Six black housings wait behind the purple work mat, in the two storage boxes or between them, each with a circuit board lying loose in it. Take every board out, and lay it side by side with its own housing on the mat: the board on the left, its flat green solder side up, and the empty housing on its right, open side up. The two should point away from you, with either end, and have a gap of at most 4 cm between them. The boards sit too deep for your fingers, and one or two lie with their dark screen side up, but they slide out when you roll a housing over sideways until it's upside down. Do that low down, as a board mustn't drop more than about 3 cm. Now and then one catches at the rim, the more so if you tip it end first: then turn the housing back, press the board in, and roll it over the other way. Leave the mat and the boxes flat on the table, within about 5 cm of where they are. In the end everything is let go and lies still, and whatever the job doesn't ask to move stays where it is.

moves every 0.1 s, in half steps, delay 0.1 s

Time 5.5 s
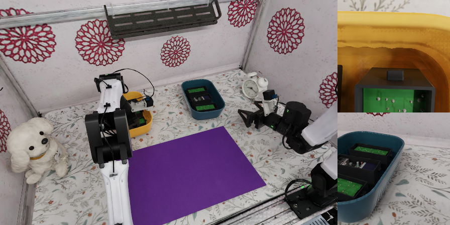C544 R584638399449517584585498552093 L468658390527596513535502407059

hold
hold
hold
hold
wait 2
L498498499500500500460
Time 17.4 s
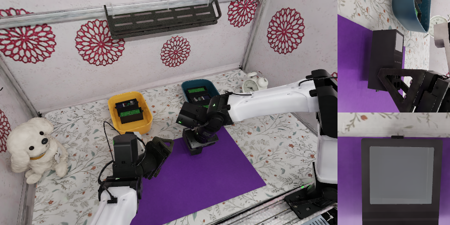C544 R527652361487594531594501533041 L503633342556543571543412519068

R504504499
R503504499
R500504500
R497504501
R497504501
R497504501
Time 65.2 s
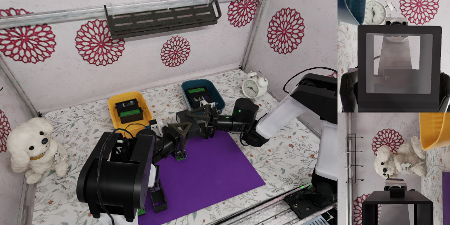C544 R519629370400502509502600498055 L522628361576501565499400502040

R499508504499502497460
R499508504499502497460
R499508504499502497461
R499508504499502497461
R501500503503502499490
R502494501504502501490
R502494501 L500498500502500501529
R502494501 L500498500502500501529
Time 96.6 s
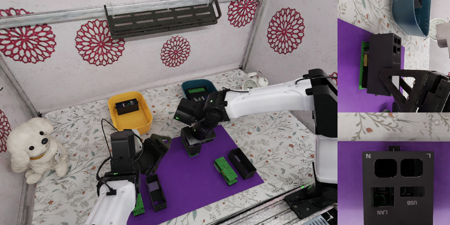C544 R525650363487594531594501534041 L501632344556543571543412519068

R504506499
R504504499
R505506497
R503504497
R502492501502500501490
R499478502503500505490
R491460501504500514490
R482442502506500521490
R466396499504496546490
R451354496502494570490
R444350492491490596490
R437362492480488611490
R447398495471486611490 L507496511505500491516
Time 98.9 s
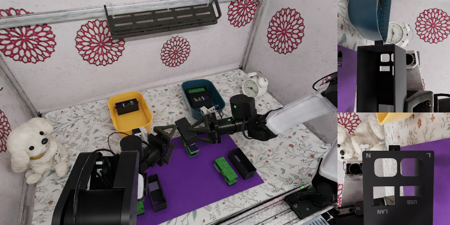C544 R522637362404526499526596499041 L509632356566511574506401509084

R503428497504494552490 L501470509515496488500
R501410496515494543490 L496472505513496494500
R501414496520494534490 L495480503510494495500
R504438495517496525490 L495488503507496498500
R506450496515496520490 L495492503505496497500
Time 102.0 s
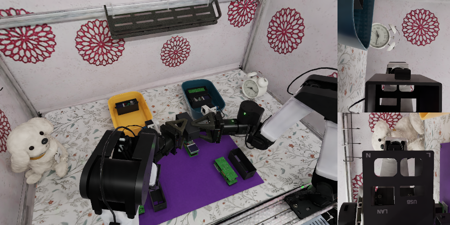C544 R522630362400503496503600496041 L519630366566503575499400504043

R497488501505500504490 L497500508500498500460
R497488501505500504490 L497500508500498500461
R497490501505500504490 L497500508500498500461
R497490501505500504490 L496494505502498501490
R497490501505500504490 L497488503504498499490
R497490501505500504528 L497490503
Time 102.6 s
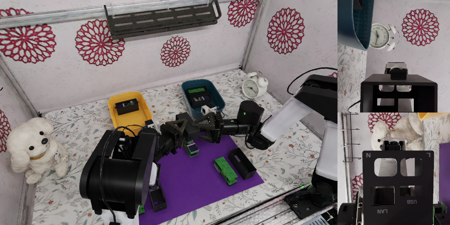C544 R522630362400503496503600496041 L519630367566503575499400504040

R497490501505500504528 L497490501
R497490501505500504525 L497490501
L500488500
R500512500497500495500 L502488501506502500490
R500512500496500494500 L503488499506502500490
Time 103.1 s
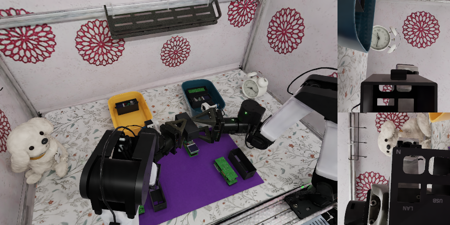C544 R522627362400499496499600501067 L518630367565503576500400505040

R523510495499496491500 L503488499506502500490
R544506489499492489500 L503488499506502500490
R580530495501494466500 L491502489498502518490
R604560503500500443500 L478522478488500536490
R590570503511504417500 L449528468479494563490
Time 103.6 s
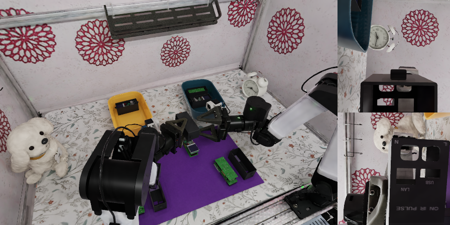C544 R529626363400506496505600504068 L518630367566504575503400503040

R566584493515506398500 L427528459475492580490
R540592488517508387500 L412532454471490594490
R534586492522512379500 L405540449466488600490
R535588491526510374500 L400548447463486604490
R541592491526510372500 L395550442461484603490
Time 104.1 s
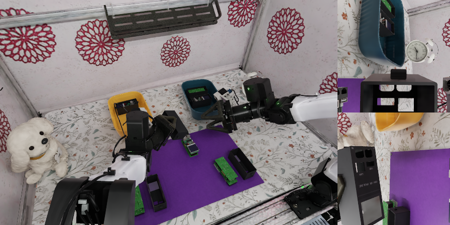C544 R533625366411545506546587520068 L505625363550535579547412510040

R547594491525512375500 L395544443463486604490
R555598493522514379500 L396532444466486602490
R554586495524514384500 L399536449462488599490
R547562499528512391500 L403540450461490597490
R526558492526506405500 L419572454455494584490
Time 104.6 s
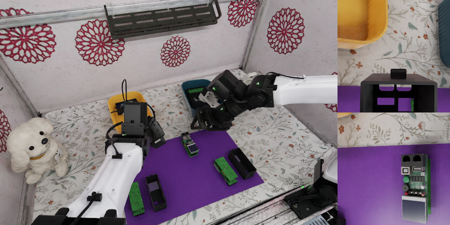C544 R528631363452585521586540532068 L487628358511567574586456527040

R510560484522502415500 L432602458446496573490
R504580495517504442500 L455636458442500548490
R504592508513508467500 L477646456443500525490
R524580516508510477500 L487610470459500509490
R529564520506512483500 L489580482471498505490
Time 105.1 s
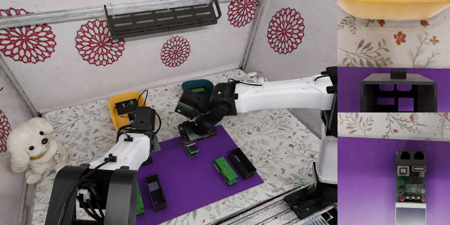C544 R522640360480593532592507538068 L479650353487585550594495533040

R527546515503510486500 L492544487482498504490
R527538513501510485500 L496522492489500503490
R528536511501510485500 L496506494
R528536510501508485500 L496500494
R528534510501508485500 L500498494497500501515
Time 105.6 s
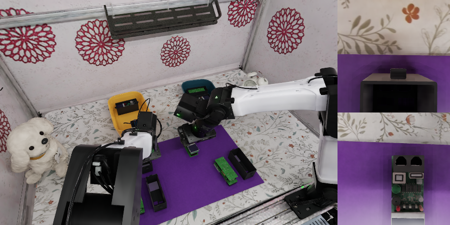C544 R522643361481592534592505538068 L479658352486590542594499533040

R529534508499508485500 L502496494500500500515
R527530507498508487500 L504496495500500500513
R522522503499506491500 L506498496
R515510499500504494500 L504500493
R507502498 L503500492
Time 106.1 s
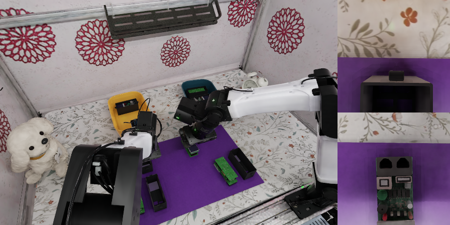C544 R524647362487593534594501535068 L479657352486589543594499533054

L501500492
R499496497 L501500490
R496496499 L499500489
R494496498 L499500489
R494496498 L499500491
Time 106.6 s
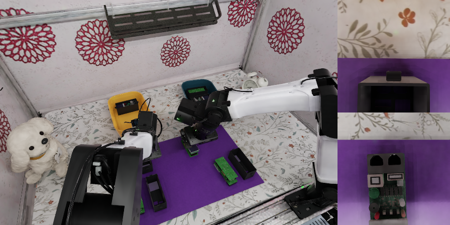C544 R526648362489593534594499534068 L479657352486589543595499532054

R494496498 L499500491
R494496500 L499500491
R494496500 L498500493
R496498501 L499498496
L499496497
hold
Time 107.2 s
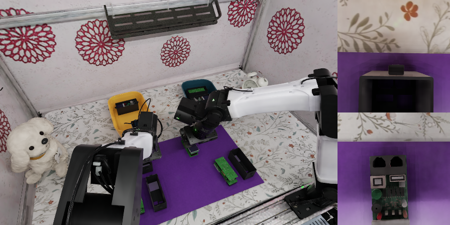C544 R525647363488593535594500534068 L479658351486590542594499533054

hold
hold
hold
hold
R485506508499494502500
R472510516499490504500
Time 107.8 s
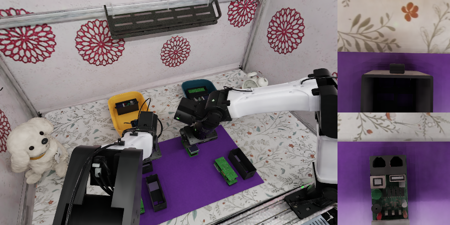C544 R525647363488593535594499534068 L479657351486590542594499533054

R464526526498488506500
R461536533500488506500
R476552534499494504500
R486560529
R491552520
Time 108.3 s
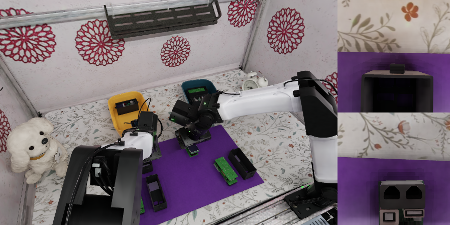C544 R521655367488593534593498537068 L479657351486590542594499533054

R497544516497498503500
R501532511 L500482500506500500500
R502524507 L499462497513500500500
R505514504496498501460 L502430501522500497500
R506512500496498499460 L504414499530500493500
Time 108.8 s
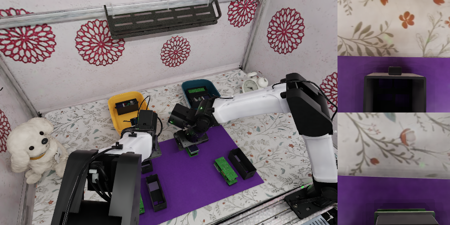C544 R520661370487593534593499537058 L479653352486587547594497533054

R506506500498498499460 L518400502536500480500
R504500499498500499466 L528396505541502467500
R504500499498500499466 L549418506536508449530
R504500499498500499466 L563442506532512435530
R499466502503500509490 L566468505526514429516
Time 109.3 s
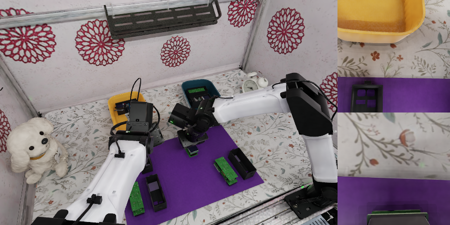C544 R520661370487593534593499537035 L483631353499573568592474529076

R494432504506500519490 L568476506523514425500
R485380501509498535490 L570474506523516425500
R475330500511496550490 L567466508525516424500
R461308497502494575490 L564464509527516425500
R454312493493492590490 L563462508527516425500
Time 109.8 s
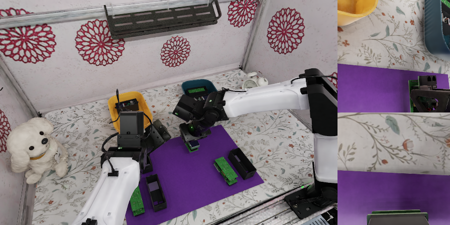C544 R519647369475590536592510538035 L493628352529559575574436522084

R461360491481488595490 L562470510525516426500
R458398486472486596490 L558474511525516426500
R459424484466482594490 L556472508525516426500
R459426484466480596490 L556466504527516427500
R461416489466480600490 L555456499531514428500
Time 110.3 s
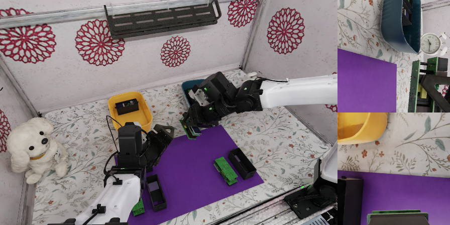C544 R518631369436573523576556533035 L503630352552535578539409515084

R466404489469480604490 L554448495534514431500
R468410489470480602490 L549462493527514444500
R472420489471480600490 L540472493522512455500
R479424493474482597490 L530468493521510469500
R491434497473486592490 L522468491519508481500
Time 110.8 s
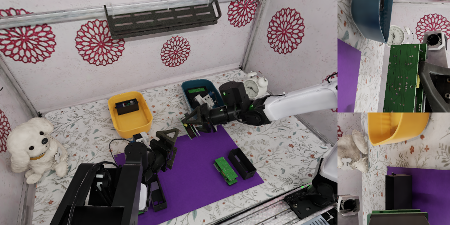C544 R517632369409540507541590513035 L510633352562511578506401510084

R497444495478490577490 L513466492518506489500
R499446496487492565490 L507476492513506494500
R501436492498492550490 L505492491507506498500
R501432490506492540490 L505500491504504499500
R503430491511492531490 L507502492504506499500
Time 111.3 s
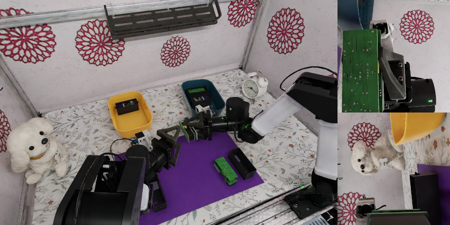C544 R517637370401513502513599493035 L512628352563502577499400503084

R505442491513494523490 L504502493
R507460492511494516490 L504502495
R506468494510496514490 L504498495
R506472494509496511490
R504478495508496509490
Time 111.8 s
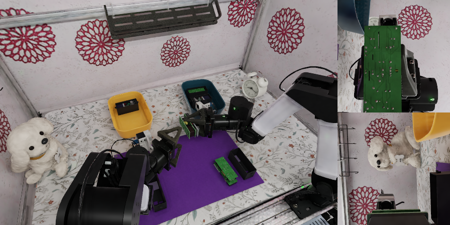C544 R517631370400504500504600496035 L513628351565500576499400501084

R501484496504498506490 L497504501
R501490498 L497504501
R500494500
hold
hold
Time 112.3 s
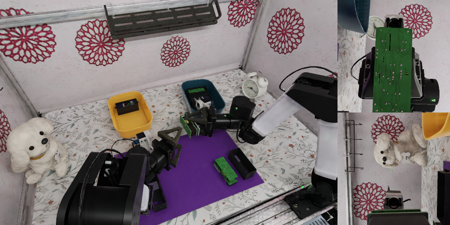C544 R517629369400501499501600498035 L513628351566500575499400501084

L509508522496496501500
L517516544493492502500
L536516563493492502500
L547512573495492503500
L540504556499494502500
L528498537500496500500
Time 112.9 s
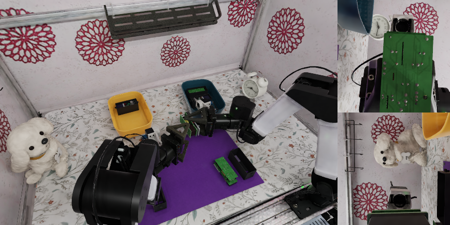C544 R517629369400501499501600498035 L521630358567502574500400503084

L508496522500496500460
L499496516500496500460
L496498513499496502460
L496500513497496501460
R500496500 L494506511497496501465
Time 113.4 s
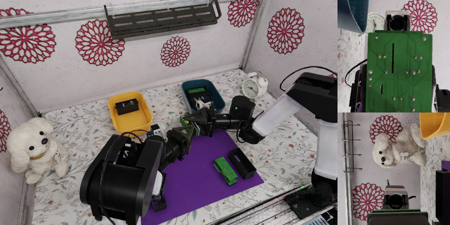C544 R517629369400502499502600497035 L524629360568501574499400502035

R500494500 L494506511497496501466
R498494499 L494506511497496501466
R499496497 L495504509497496501466
R499496497 L494502506
R499496497 L491498501500496500490
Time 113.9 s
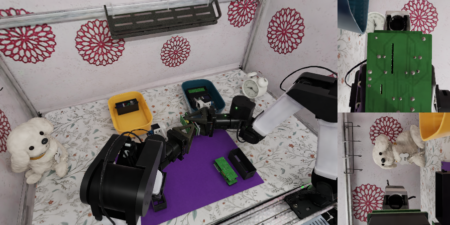C544 R517629370400502500502600497035 L524629360568501574499400502035

R499496497504500501534 L492498499
R499496497504500501534 L492498499
R498496499504500501529 L492498499
R498508499 L495488496506498500490
R498510499 L497486497507498498490
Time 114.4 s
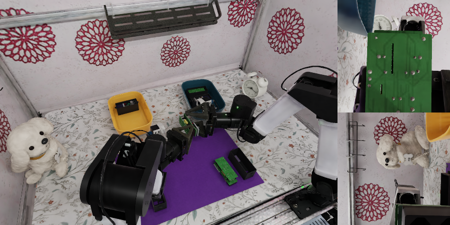C544 R517627370400500500500600499068 L524631361567504575500400505035

R498510499 L497486497507498498490
R498510499 L497486497506500500490
R520504490503492497500 L497486497506500500490
R542496482508484496500 L499486497506500500490
R578510494517474487500 L490498486499502516490
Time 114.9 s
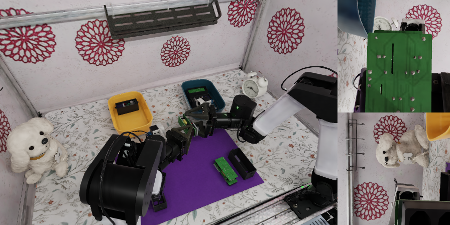C544 R518627369400500498500600501068 L523631361566504575500400505035

R606522517527468477500 L479510476494502532490
R594522542539468473500 L449522462485500556490
R568526544544464468500 L430534451478500573490
R539524534544464470500 L411542445472498583490
R536528525537466470500 L404550440468496590490
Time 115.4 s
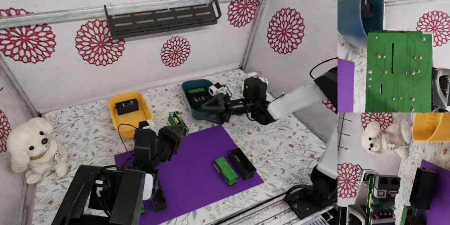C544 R532625379402513488509595528068 L513626357558518579524403504035

R543550517530470466500 L400550445465494592490
R544562515525470464500 L396544446465494592490
R545566517528466461500 L392536445468492590490
R551572517529464457500 L389528446469492591490
R557562524541458453500 L391522447470492589490
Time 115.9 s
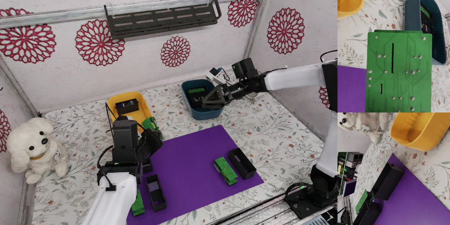C544 R535625390408534480515578561068 L491628350531551580569430518035

R563550532551454450500 L390514450471492587490
R564542541558450448500 L393520454468492584490
R564542547560448446500 L394526456466492582490
R561542550561448444500 L413574456454496567490
R556544553561450444500 L430616457442498552490
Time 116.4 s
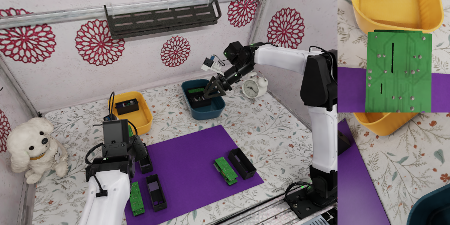C544 R539626406425564484510534593068 L471632343494570571592476530035

R556544559563452445500 L469636473443500525490
R552544566565452446500 L502638482450502504490
R540550570558458452500 L515598494465502497490
R526554572551464460500 L515564505479500495490
R518586546523476468500 L511532510489500496490
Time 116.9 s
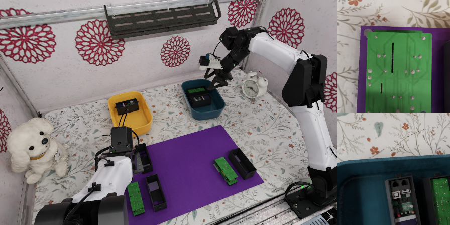C544 R544626423445583508486481597068 L466656338484587546594499534035

R515614524501484473500 L509512511
R513602504488494479500 L507498511
R510574495486498485500 L507494511
R508540490488500492500 L507498504498500499515
R506522487489500494500 L507500498496500499515
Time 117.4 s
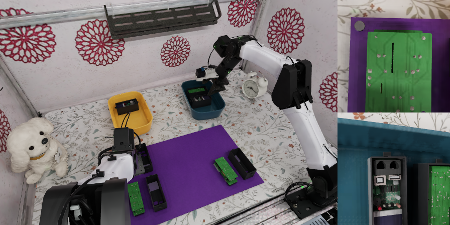C544 R545638429455589511475476594068 L466659339485589544594500533035

R506522487489502496500 L509502497496500499514
R507526485487502496500 L510504495494500498500
R508530484485502495500 L511504493492500497500
R508528484485502495500 L510504491492498497500
R507524485489502496500 L510504491492498497500
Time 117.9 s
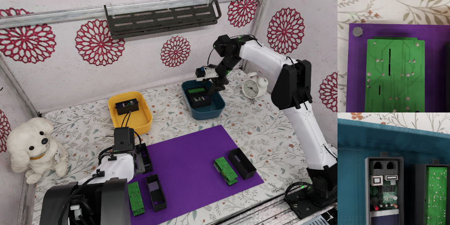C544 R545639430455589511474475593068 L466658340485588545594499533049

R506512489492502497500 L510504491492498497500
R503502492 L508504490492498497500
R502498494 L505504491492498497500
R501498496 L503506491492498497500
L503506492494500498500
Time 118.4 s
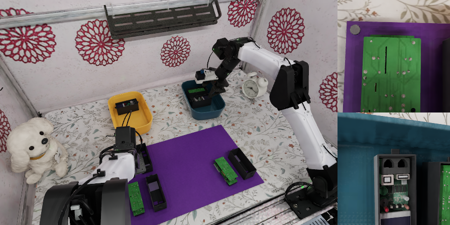C544 R546641428457590508474480594068 L467658339485589544594499533049

R501496498 L502508494
R500494500 L501506496
R499492502 L501504498
R499492502
R497492501
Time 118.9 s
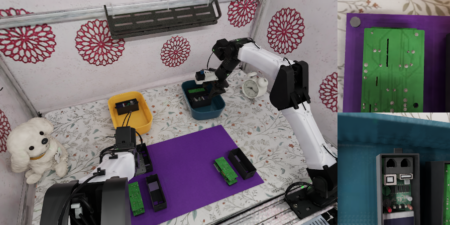C544 R546642428457590507474481595068 L467659338485590542594500534049

R497492501
R486502504502500501494
R475512506504500501493
R462534506502498501500
R452560505
R460582507496496499500
R472594508492498497500
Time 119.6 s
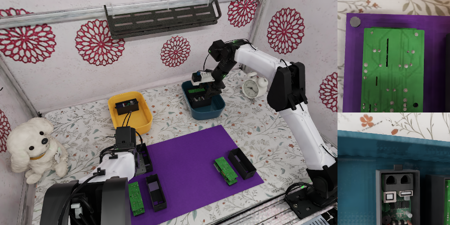C544 R541644427457590506473481594062 L467659338486590542594499534049

R484580511492500497500
R489558513
R492540512
R496536505
R496530505
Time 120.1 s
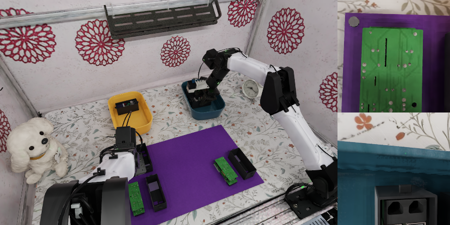C544 R538653428457590503472484595062 L467659338486590542594499534049

R497528503
R497528503
R497528501
R499526502
R499518502
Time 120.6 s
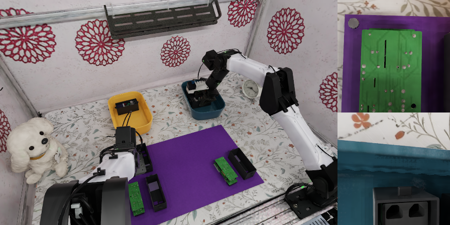C544 R538655428457590503473484595062 L467659339486590542594499533049

R500508500
hold
hold
hold
hold
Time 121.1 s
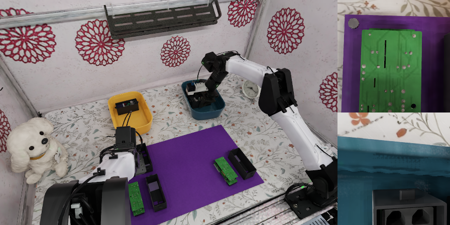C544 R537657428458591503473484595062 L467659339486590542594499533049

hold
hold
R500498500500500500460
R500498500500500500460
R501498498498500499460
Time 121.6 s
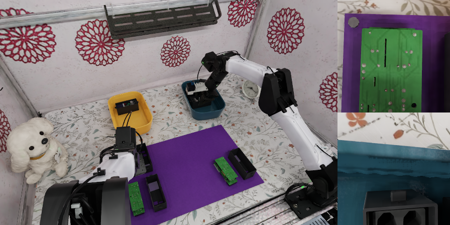C544 R537657429457590503473484595044 L467659339486590542594499533049

R501500498498500499460
R501498498498500499460
L501482496506500502500
L502464494510500501500
L504428499523500499500
